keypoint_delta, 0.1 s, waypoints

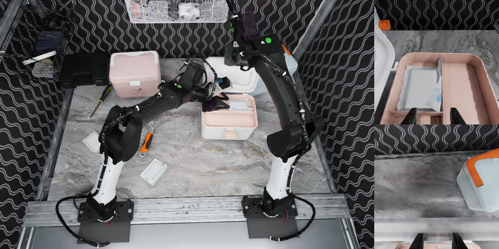R 180 600 586, 1 77 64, 100 0 -3, 31. L 156 727 472, 90 44 -3, -2 -1 -100, 38. Camera 897, 1 89 46, 100 -1 0

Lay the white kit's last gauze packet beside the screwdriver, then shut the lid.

R500501499505498501496497502 L510500501499503494500503502
